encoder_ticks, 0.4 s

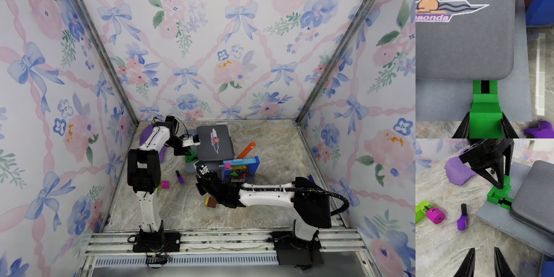R joints 69 103 64 3 29 18, 252 119 151, 70 48 -52, 57 -82 1, 23. L joints -6 117 97 -61 31 78, 413 180 115, 7 -52 -85, -100 -8 -3, 30. Camera -116 85 900, 62 -1 -78, -1 -100 0
2829,3224,2782,2084,2376,2250,23,1983,3385,3151,1350,2399,2940,30

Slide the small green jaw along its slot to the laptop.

2829,3224,2782,2084,2376,2250,23,1983,3399,3129,1383,2398,2940,17
